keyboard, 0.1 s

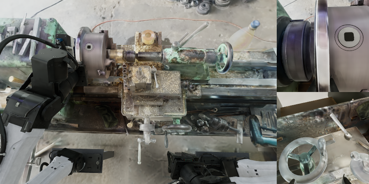R 130 668 -24, -24 83 51, -95 -31 6, 50. L -202 509 261, 3 65 76, 100 -1 -3, 13. Camera 1709, -1 95 31, 100 1 0

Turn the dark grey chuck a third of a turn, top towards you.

R> x1 L> a1 f16 s7 i2 x4
